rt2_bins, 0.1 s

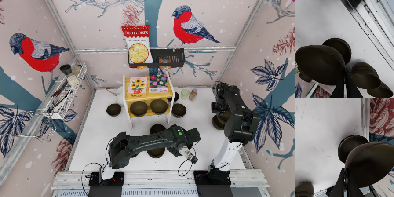R 360 -424 137, -4 -21 -98, -26 -94 21, 4. L 134 -107 140, 15 -16 -98, -70 68 -22, 3. Camera -119 51 897, 64 1 -77, -1 -100 -2

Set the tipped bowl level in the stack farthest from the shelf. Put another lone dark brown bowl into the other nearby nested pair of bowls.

0 128 128 128 128 128 128 255 128 128 128 128 128 128 255
